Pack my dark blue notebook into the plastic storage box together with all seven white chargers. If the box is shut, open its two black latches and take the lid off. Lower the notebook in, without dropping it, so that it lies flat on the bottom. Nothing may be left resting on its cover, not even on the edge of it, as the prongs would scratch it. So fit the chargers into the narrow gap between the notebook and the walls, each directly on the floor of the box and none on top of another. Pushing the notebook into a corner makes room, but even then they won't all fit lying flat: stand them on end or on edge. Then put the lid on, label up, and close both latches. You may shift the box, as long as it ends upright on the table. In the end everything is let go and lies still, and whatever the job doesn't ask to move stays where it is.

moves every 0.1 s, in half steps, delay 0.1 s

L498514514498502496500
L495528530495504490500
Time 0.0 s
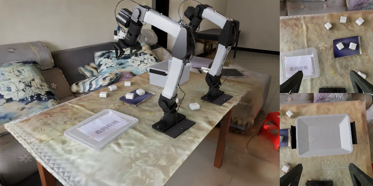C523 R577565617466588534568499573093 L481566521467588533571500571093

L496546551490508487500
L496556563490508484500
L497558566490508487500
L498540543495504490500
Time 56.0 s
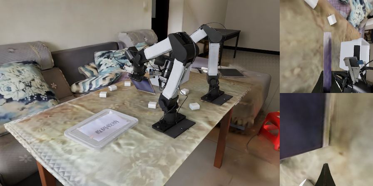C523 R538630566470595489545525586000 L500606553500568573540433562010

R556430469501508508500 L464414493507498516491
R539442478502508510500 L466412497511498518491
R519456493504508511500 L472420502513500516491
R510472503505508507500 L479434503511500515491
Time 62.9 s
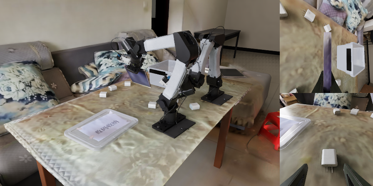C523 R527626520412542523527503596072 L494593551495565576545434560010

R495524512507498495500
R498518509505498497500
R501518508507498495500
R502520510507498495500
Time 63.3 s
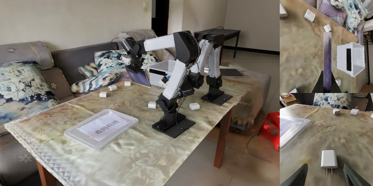C523 R526627520412541523527503596072 L494593551495565576545434560010

R503520508505498494500
R503522508506498492500
R504522511506498492500
R504522511506498492500
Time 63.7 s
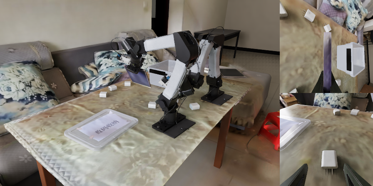C523 R526626520412541523526503596072 L494593551495565576545434560010

R504520511507500495500
R504520511507500495500
R504520511508500494500
R504520511508500494500
R504520511507500495500
R504520511507500495500
R504520511507500495500
R505528512509498492500
R507532516511498491500
R508536518512498489500
R507536516511498491500
R505532512511498491500
R503520508505498494500
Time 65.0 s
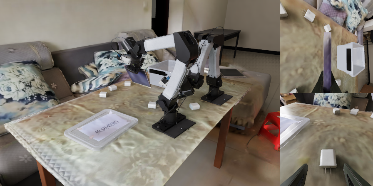C523 R526628521412542523526501596072 L494593551495565576545434560010

R500510506503500497500
R500510506
R500510506
R500510506
R500510506
R500510506
R500510506
R500510506
R502510504
R502510501
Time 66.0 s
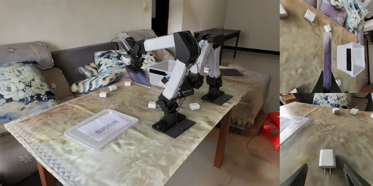C523 R526628521412542524527501596072 L494593551495565576545434560010

R502510501
R502508501
R502506501
R502506501
R502506501
R502506501
R502506501
R502506501
R502506501
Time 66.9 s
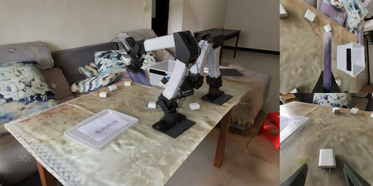C523 R526628521413542524526501596072 L494593551495565576545434560010

hold
hold
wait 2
R497504500
R492508501
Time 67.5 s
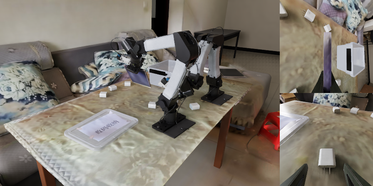C523 R526629521413543524526500596072 L494593551495565576545434560010

R482514500499502502500
R473512498496502505500
R470512495496502505500
R468508494495500506500
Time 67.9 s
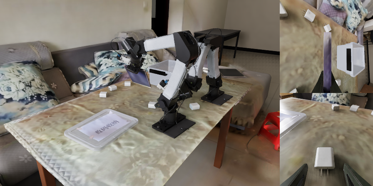C523 R524634524414544526528498596072 L494593551495565576545434560010

R474498488495500506500
R474494488495498506500
R473492485495498506500
R471494488495498506500
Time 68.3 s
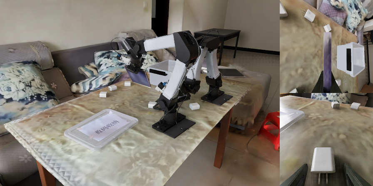C523 R522637524414544526528498596072 L494593551495565576545434560010

R476492488495500506500
R478490486495500506500
R478488486495500506500
R485492490496500505500
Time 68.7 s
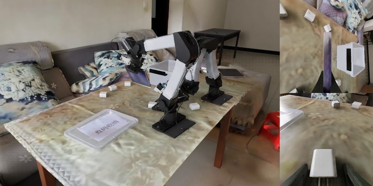C523 R521638524414544526528499596072 L494593551495565576545434560010

R491496492
R492496494
R492496494
R494496495
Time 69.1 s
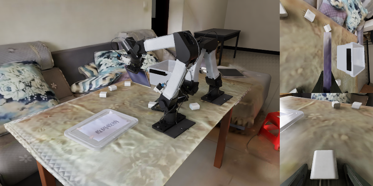C523 R520638524414543526528499596072 L494593551495565576545434560010

R494496495
R494496495
R494496495
R495496496
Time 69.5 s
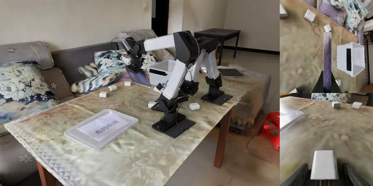C523 R520638524413543526528500596072 L494593551495565576545434560010

R495496496
R495496496
R495496496
R495496496
R495496496
R495496496
R495496496
R497496497
R498496499
R498496499
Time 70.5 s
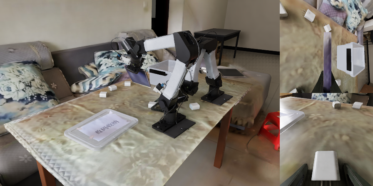C523 R520638523413543525528500596072 L494593551495565576545434560010

R498496499
R498496499
R498496499
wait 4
R500498500500500500491 L500492500
R500498500500500500491 L498484499
R500498500500500500482 L486474483495494509491
R500498500500500500482 L472464465491490516491
R500498500500500500482 L459466444484484525491
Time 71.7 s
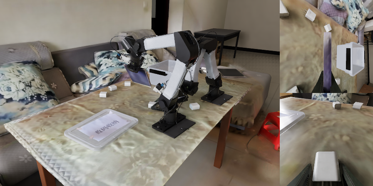C523 R520638523413543525528500596048 L494591549494568573543435563010

R500498500500500500482 L452466430481482534491
R500498500500500500482 L458468435483484535491
R500490500500500500482 L460470429479486534491
R500482500499500502491 L464472422476486532491
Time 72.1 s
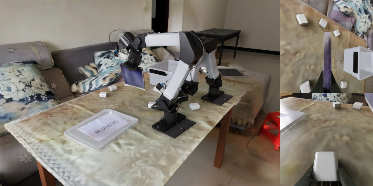C523 R520638523413543525528500596042 L488587539480573565544447573010

R500478500499500502491 L467474427477486530491
R500460500499500502491 L471472423476486532491
R498442499 L476470417471486531491
R495434496495500506490 L478474418471486528491
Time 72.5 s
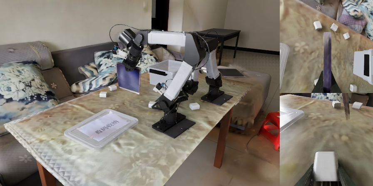C523 R521636524415545526528496596042 L484585527469578554542461582010

R490416497492500509490 L481472415468486528491
R492410501494500508490 L486472409467486527491
R490412502495502509490 L489476417469488524491
R484410515496504507490 L490476428471490522491
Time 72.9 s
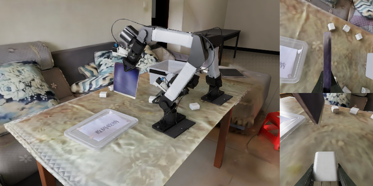C523 R520626525415545526528497596042 L483582514458581540539476589010

R483410533499506502490 L495480438473492519491
R481406544500508500490 L498484438473490516491
R476406550499508502490 L500484442476490516491
R476416556501508498490 L500482445477492515491
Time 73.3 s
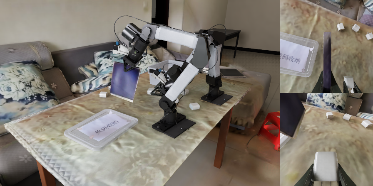C523 R518615532418548532532493594042 L483580507453583531538487592010

R477426564504510495490 L502484449478492513491
R482442543501506498490 L500486460482494511491
R485444545500506500490 L499488467485494508491
R489448556501506496490 L498490472488494508491
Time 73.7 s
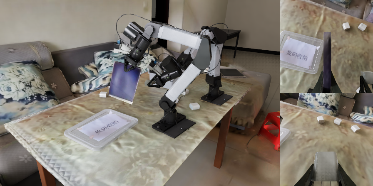C523 R515609542423552538537487592042 L484578502451583525537493593010

R489442572502510494490 L498492472488494508491
R488444551500506500490 L498494475489494507491
R493446549500506500490 L500494479489496507491
R498452558500508494490 L499494483492496506491
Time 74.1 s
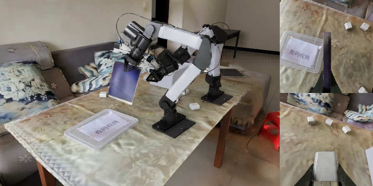C523 R514605553430556544542482589042 L484578501450583524536495593010

R497450574501510493490 L499492483492496506491
R494450553500506500490 L499492483492496506491
R500452552498506499490 L497492485492496506491
R508456562500506494490 L497494485492496506491
